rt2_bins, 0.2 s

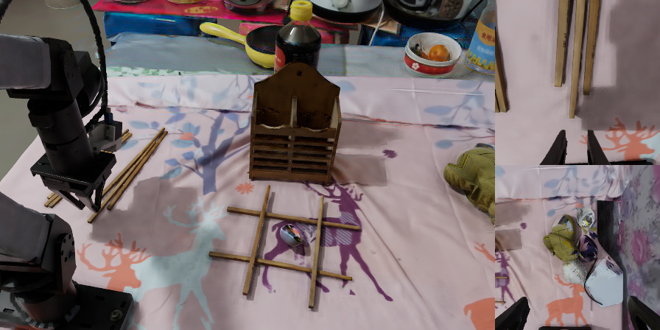R 278 -354 297, 43 0 -90, 1 -100 0, 93. L 153 328 44, -2 0 -100, -9 -100 0, 22. Camera -238 1 554, 71 14 -69, 19 -98 0

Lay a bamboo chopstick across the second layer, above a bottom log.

0 128 128 128 128 128 128 0 128 128 123 128 128 127 191
